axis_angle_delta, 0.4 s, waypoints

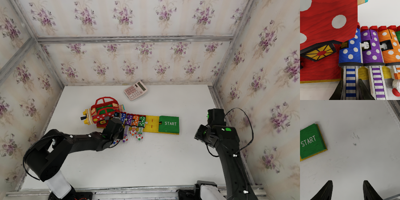R 237 -333 162, 42 -5 -91, -47 -87 -16, 50. L 366 114 35, 73 -10 -68, -17 -99 -3, 22. Camera -126 -59 878, 65 -2 -76, -2 -100 1

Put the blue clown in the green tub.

right position: 0.0 0.0 0.0; rotation: -0.91 0.42 0.03 0.1; gripper: 5.0
left position: -0.1 0.1 1.0; rotation: -0.26 -0.93 0.25 0.7; gripper: 0.0
